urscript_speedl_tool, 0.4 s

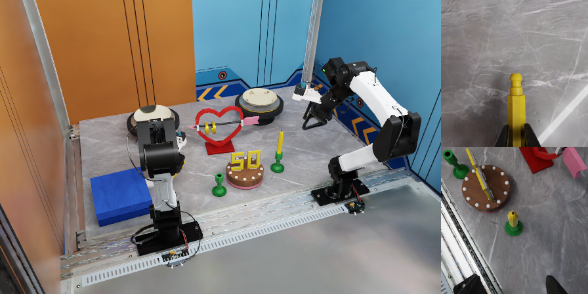R 291 698 1067, -57 81 13, 23 0 97, 60. L -159 877 1030, 23 86 46, 91 -1 -42, 15. Camera 920, 0 60 80, 100 0 0

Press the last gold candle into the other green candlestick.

speedl(in_tool([0.000, 0.000, 0.000, 0.00, 0.00, 0.00]), a=5) # right
rq_move(93) # right
speedl(in_tool([0.033, 0.146, -0.078, -0.56, -0.20, -1.21]), a=5) # left
rq_move(255) # left
